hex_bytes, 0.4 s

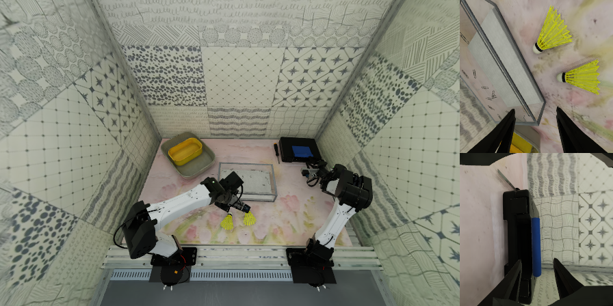R 491 792 591, -37 16 91, 2 -98 18, 49. L 3 744 320, 22 94 28, -46 35 -81, 60. Camera 872, 0 77 64, 100 0 0

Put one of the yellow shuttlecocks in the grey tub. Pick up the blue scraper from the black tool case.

8137FF8058008008007A8A786998745C87F7D0D5AD
